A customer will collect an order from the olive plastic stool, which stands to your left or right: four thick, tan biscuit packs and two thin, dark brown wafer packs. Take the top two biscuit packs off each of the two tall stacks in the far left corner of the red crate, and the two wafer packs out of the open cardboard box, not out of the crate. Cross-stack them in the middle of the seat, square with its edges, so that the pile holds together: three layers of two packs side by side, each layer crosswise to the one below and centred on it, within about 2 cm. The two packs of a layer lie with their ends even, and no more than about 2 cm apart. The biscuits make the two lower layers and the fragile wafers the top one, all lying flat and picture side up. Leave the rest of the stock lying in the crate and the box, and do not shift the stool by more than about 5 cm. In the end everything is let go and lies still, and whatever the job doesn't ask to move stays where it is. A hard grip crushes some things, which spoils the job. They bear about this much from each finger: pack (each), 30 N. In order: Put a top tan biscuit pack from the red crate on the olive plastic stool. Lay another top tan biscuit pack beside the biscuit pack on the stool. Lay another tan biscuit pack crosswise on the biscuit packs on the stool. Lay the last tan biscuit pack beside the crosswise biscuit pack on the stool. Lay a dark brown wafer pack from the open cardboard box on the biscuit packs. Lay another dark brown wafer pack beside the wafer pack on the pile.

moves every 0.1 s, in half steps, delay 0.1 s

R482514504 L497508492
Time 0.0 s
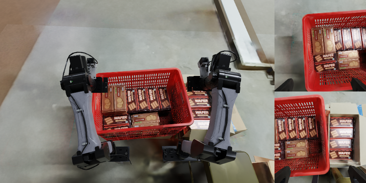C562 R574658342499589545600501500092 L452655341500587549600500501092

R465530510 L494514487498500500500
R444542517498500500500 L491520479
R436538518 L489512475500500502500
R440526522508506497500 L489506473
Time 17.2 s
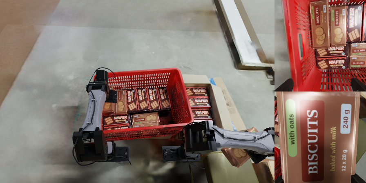C562 R628687273522596514549502413073 L454699345487595527599512505092

R558488466508508481500 L507506572515494508500
R558490466505508479500 L505506572515494508500
R558492462505508479500 L501508574517494508500
R562502450505514479500 L504518582515494508500
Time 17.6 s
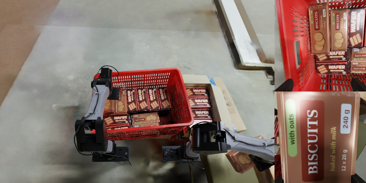C562 R635692265523597512542501409073 L456704352484595526599515506092

R554498463506510481500 L505512568515496506500
R550502463506510481500 L500514566515496508500
R547508460504512481500 L499516569517496508500
R548522446504516483500 L497528575515496508500
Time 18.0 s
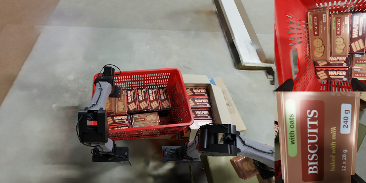C562 R641697257525596510534501406073 L456709358482595526598517507092

R539516461504512485500 L500520564515496506500
R533520462504514485500 L496520561515496506500
R531524458502516484500 L492522562517496506500
R531536446502520486500 L488536562515496508500
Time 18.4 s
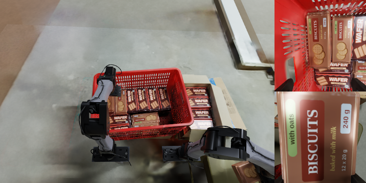C562 R644705250526596508527501404073 L455716363480595526598519507092

R529524456502516486500 L489528554513498506500
R526526454502518486500 L486532546513498506500
R522528453500518484500 L481538543513498506500
R519540445500522486500 L473552540511498507500
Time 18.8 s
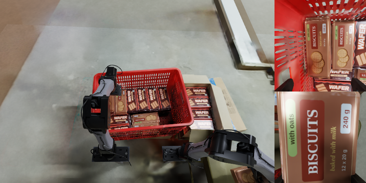C562 R645714243527596506518501402073 L455722368479594528598519508092

R517528456500518486500 L473546528507498507500
R515528456498518486500 L474546521507498507500
R513528456498518484500 L476544521509500507500
R510534452498518486500 L476550519509500505500
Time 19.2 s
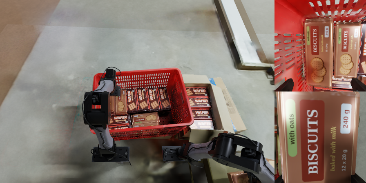C562 R644723237527596504510502400073 L452729369478593528598520510092

R509532457498518488500 L476548515507500505500
R514524468496512486500 L478538517507502505500
R519514477496508484500 L484528520509502505500
R520508483496504484500 L486524518509502505500
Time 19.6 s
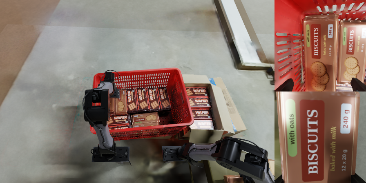C562 R642732234526596502503501400073 L450736369478593528597520510092

R520504483498504486500 L488524514507502505500
R518500486498504486500 L487522512504502503500
R516498486498504488500 L487520512504502503500
R515498488498504488500 L487520510504502503500
